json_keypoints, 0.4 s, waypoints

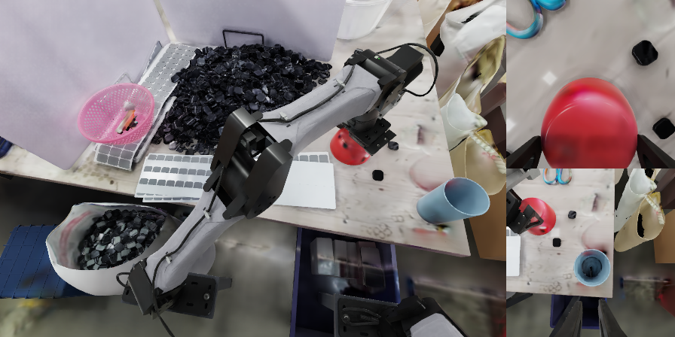R 206 -350 239, 54 0 -84, -1 -100 0, 18. L 407 -177 61, 23 -23 -95, -71 -70 0, 90. Camera 56 5 553, 43 13 -90, 13 -99 -8
{"right": {"points": [140.6, -349.7, 339.3, 206.1, -331.3, 238.7, 205.7, -368.9, 238.6]}, "left": {"points": [379.8, -149.0, 174.6, 367.5, -215.3, 61.0, 446.0, -137.8, 60.9]}}

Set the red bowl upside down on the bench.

{"right": {"points": [140.8, -350.2, 339.8, 206.3, -330.1, 239.4, 205.9, -368.6, 238.8]}, "left": {"points": [379.7, -148.9, 174.5, 366.9, -215.9, 61.0, 446.6, -137.2, 60.8]}}
